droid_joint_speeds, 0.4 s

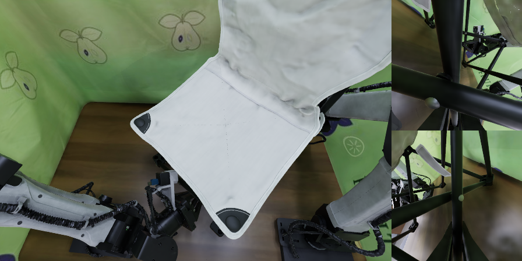R joints 0 106 54 -42 -71 -58, 285 -144 103, -2 95 -33, 81 -18 -56, 14. L joints -106 74 12 27 -59 -81, 72 24 110, 71 -64 -29, -25 -62 74, 13. Camera -27 8 620, 50 8 -86, 8 -100 -4

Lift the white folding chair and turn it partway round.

[-0.19, -0.73, -0.83, 1.45, 0.11, 1.37, 0.92, 0.80, -0.97, -0.34, -0.27, 1.29, 0.64, 0.92]
